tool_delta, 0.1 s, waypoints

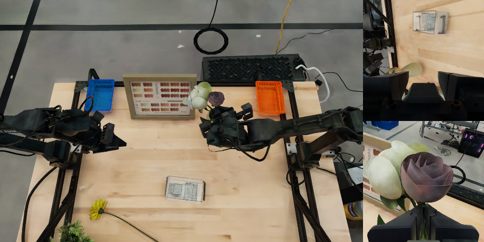R 112 814 408, -31 45 84, 91 -10 39, 1. L -211 792 265, 75 66 -4, -66 75 3, 45. Camera 1047, -1 91 40, 100 1 0

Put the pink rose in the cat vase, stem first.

R495499502500502500499 L500500501500500500501
